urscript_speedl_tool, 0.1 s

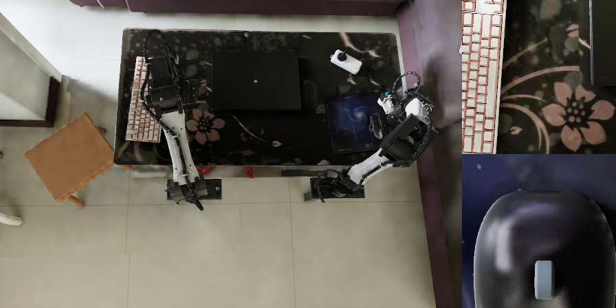R 671 1274 402, -1 100 -2, 99 1 16, 94. L -132 987 425, 0 87 48, 100 0 0, 94. Camera 1299, 4 98 22, 100 -4 0

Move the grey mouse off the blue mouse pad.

speedl(in_tool([-0.003, 0.005, 0.001, -0.06, -0.02, 0.03]), a=5) # right
rq_move(13) # right
speedl(in_tool([0.000, 0.000, 0.000, 0.00, 0.00, 0.00]), a=5) # left
rq_move(0) # left
